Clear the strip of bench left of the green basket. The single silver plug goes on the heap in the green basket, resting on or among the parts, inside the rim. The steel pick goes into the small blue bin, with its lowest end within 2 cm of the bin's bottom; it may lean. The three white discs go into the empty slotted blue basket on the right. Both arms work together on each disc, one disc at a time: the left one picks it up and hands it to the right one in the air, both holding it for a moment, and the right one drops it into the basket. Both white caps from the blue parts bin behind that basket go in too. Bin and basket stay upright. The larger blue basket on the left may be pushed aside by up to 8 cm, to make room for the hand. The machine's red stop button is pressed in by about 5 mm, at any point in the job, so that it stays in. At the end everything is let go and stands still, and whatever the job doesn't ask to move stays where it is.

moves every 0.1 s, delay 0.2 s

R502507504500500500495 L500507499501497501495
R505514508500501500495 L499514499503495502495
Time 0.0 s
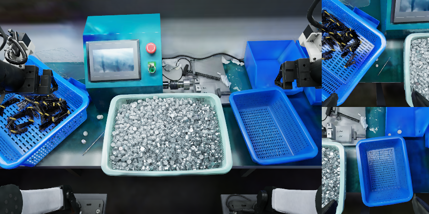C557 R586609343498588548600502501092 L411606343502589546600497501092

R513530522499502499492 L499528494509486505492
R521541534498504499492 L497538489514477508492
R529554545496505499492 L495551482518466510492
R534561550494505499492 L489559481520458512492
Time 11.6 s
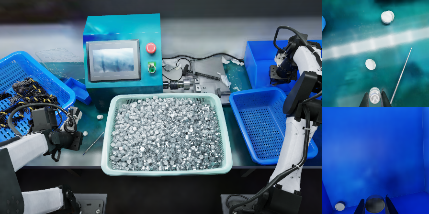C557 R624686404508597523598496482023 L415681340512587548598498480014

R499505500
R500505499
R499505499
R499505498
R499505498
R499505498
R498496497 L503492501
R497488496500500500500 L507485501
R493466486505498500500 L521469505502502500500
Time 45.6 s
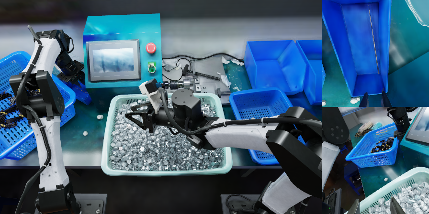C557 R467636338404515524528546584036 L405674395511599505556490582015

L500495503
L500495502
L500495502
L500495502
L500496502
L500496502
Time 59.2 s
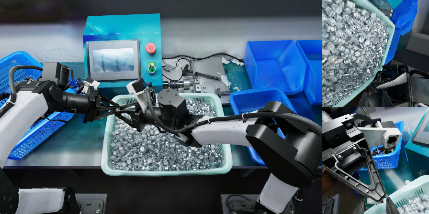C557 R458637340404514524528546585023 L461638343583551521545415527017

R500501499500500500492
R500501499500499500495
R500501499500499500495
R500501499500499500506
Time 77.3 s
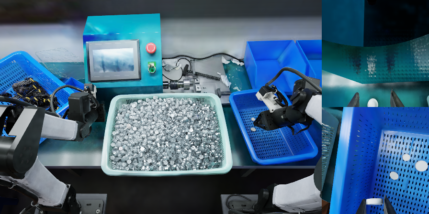C557 R589675345474592528594518528020 L428675373502563578600497499037

R533528501494503488500 L496522486492498500500
R522521500497502492500 L497522487492498500500
R515519499498501496500 L497523486492498500500
R507512496 L497523486492498500500
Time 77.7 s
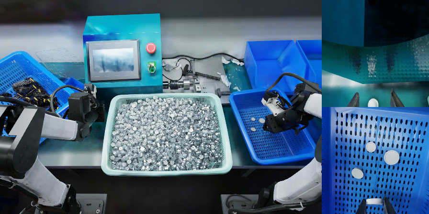C557 R601686347489597523597506523020 L427675373502563578600498499037

R503509493497499500500 L497523486491498500500
R501506493498499500515 L497523486491498500500
R500505493498499501515 L497523486492498500500
R500505494498499501508 L497522487492498500500
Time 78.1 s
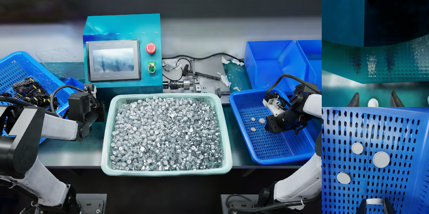C557 R603687347491597523597503523026 L427675373502563578600498499037

R499505493 L497523486491498500500
R499505494 L497523486492498500500
R498504495 L497522487492498500500
R498503496 L497523486491498500500
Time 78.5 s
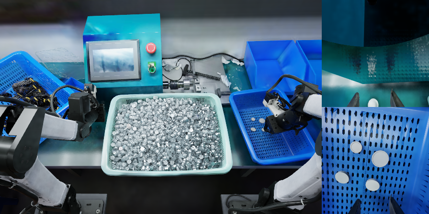C557 R603688347491597522597503524034 L427675373502563578600498499037

R498502498 L497523486491498500500
R499501499 L497522487492498500500
L497522487492498500500
L497522486492498500500
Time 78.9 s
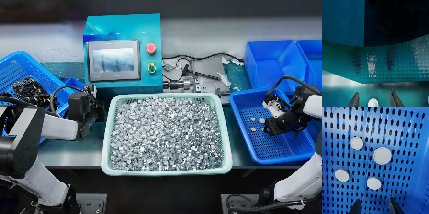C557 R603689346491597521597504524034 L427675373502563578600498499037

L497523486492498500500
L497523486492498500500
L496523486491498500500
L496523486491498500500
L497523486492498500500
L498522487492499500500
L498523486491498500500
L498523486491498500500
L497522487492498500500
L497522487492498500500
L497522486492498500500
L500500500500500500500
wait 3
R498493500 L499501494
R496485500501499501500 L499500489
R483467501505496505500 L499501485
R471448506510494509500 L499501483
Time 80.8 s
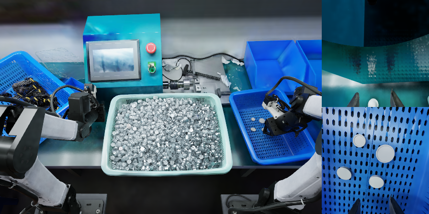C557 R602689343489598517597507524034 L427676373502563578600498499037

R454434511516491513500 L499501489502499500500
R441431515520489517500 L499500495504498500500
R428438513521488520500 L499502499505497500500
R421444509520488522500 L498509498503495500500
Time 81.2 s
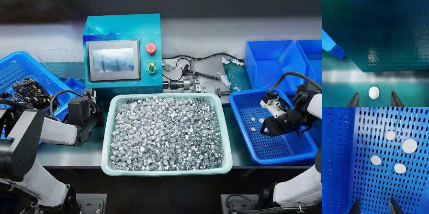C557 R589675340474594521593519531034 L427677369502563577600498499037

R413454502516489524500 L498516496500496500500
R409464493512490525500 L497516496499496500500
R409468492510491525500 L497510497500497499500
R410469490509492525500 L497505497
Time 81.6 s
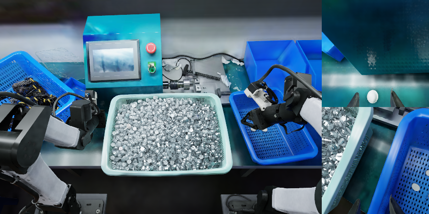C557 R562660343452581533582528550034 L428680369501561579600498500037

R411470488507493525500 L498502497
R413472485504493524500 L498501497
R415475484502493524500 L498501497
R417477485501494523500 L498501497
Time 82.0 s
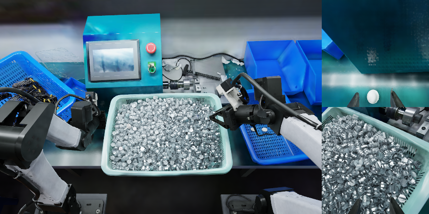C557 R531650343430561537565536567034 L427681369501561579600498501037

R419480485500494522500 L498501498
R421486488499494520500 L498501499
R423491491499495518500
R424492493500495517500
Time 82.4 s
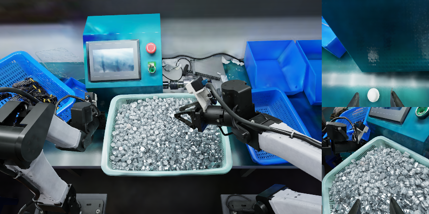C557 R499639339411534530543542580034 L427682368500561579600497502037

R434493499500497513500
R441488505501499512500
R457482510503502509500
R469483510502503506500
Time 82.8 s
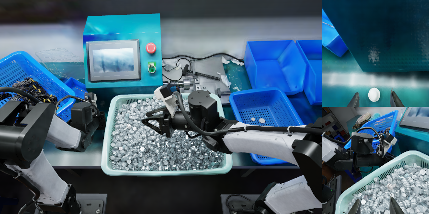C557 R475640335404520521528546584034 L427682368499561579600497503037

R483484509502504505500
R490482508503503505500
R493483506503503504500
R494484505503503504500
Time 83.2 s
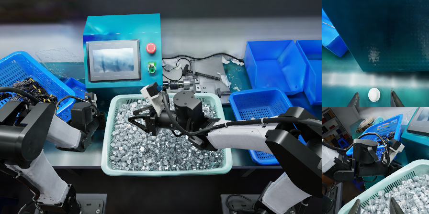C557 R469640336404518521527547584034 L427682368499561579600497503037

R494484505503503504500
R494484504502502503500
R495488503502502502500
R497492502
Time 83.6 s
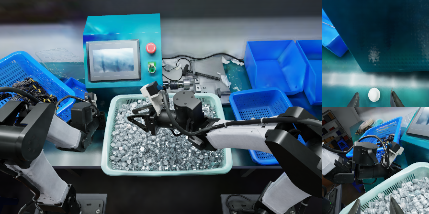C557 R468638337404516522527546584034 L427682368499561579600497503037

R499497501
R500497501
R500497500
R500498499
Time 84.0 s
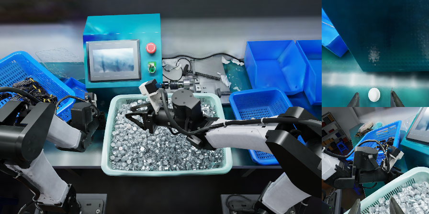C557 R467636338404515524528546584034 L427682368499561579600497503037

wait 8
L500506501499500500500
L500512502
L500517502
L500518502498500501500
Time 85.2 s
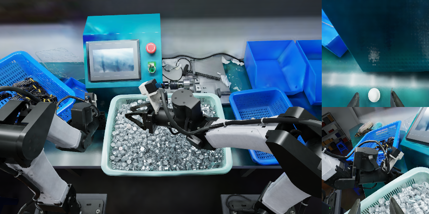C557 R467636338404515524528546584034 L427684368499561579600498503037

L500514502
L500508503
L500503505
L500504505
